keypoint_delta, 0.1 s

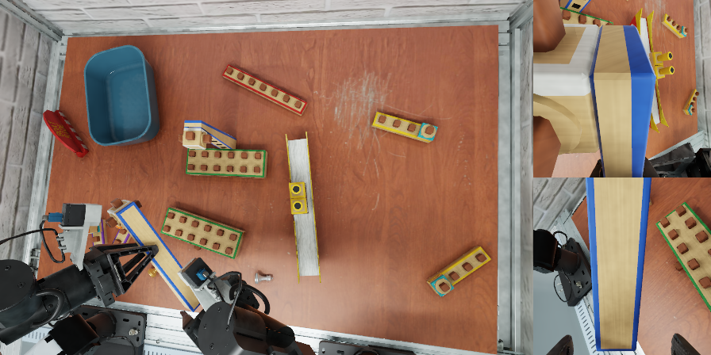R -201 508 -162, -80 59 11, 52 59 62, 68. L -277 456 -72, 58 72 38, 79 -61 -8, 20. Camera 696, -16 98 10, 99 17 0

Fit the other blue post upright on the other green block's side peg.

R490506503501502505497497500 L502501502484510503517486500
